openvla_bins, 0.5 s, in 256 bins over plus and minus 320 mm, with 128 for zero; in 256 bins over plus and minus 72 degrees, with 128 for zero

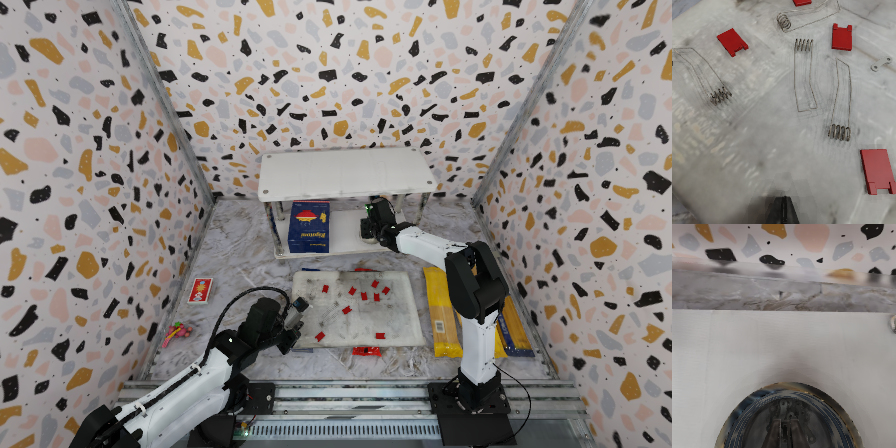R 125 -3 982, -9 -17 98, 99 -8 7, 5. L -105 294 808, 53 10 84, 66 57 -49, 0. Camera 864, 1 -65 -76

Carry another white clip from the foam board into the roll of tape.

128 129 128 127 128 127 3 128 128 128 128 128 128 0
